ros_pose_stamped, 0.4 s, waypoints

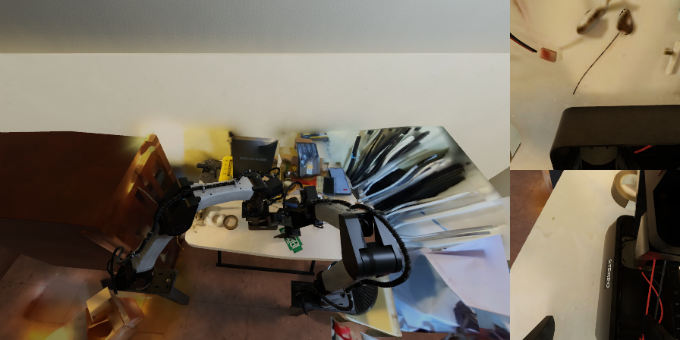R 216 -140 36, -5 73 -68, 97 21 15, 68. L 248 -59 28, -1 -2 -100, 10 -100 2, 27. Camera -126 -69 826, 62 3 -79, 8 -100 2
right_pose: {position: {x: 0.2158, y: -0.1403, z: 0.0361}, orientation: {x: -0.552, y: -0.730, z: -0.303, w: 0.264}}
right_gripper: {position: 0.0680}
left_pose: {position: {x: 0.2481, y: -0.0594, z: 0.0285}, orientation: {x: 0.999, y: 0.048, z: -0.003, w: 0.011}}
left_gripper: {position: 0.0268}

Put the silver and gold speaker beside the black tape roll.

right_pose: {position: {x: 0.2087, y: -0.1450, z: 0.0257}, orientation: {x: -0.567, y: -0.729, z: -0.278, w: 0.265}}
right_gripper: {position: 0.0681}
left_pose: {position: {x: 0.2468, y: -0.0619, z: 0.0481}, orientation: {x: 0.999, y: 0.048, z: -0.004, w: -0.003}}
left_gripper: {position: 0.0217}
